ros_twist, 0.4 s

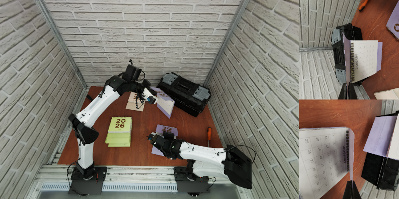R 214 -169 98, 79 -10 -61, 59 -13 79, 2. L 357 -82 341, 21 -79 -57, -39 47 -79, 2. Camera -130 -50 876, 63 0 -77, 0 -100 1

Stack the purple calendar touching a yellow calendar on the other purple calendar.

right_twist: {linear: {x: 0.001, y: 0.001, z: -0.020}, angular: {x: 0.00, y: -0.01, z: 0.00}}
right_gripper: {position: 0.000}
left_twist: {linear: {x: 0.000, y: 0.000, z: 0.002}, angular: {x: 0.00, y: 0.00, z: 0.00}}
left_gripper: {position: 0.000}
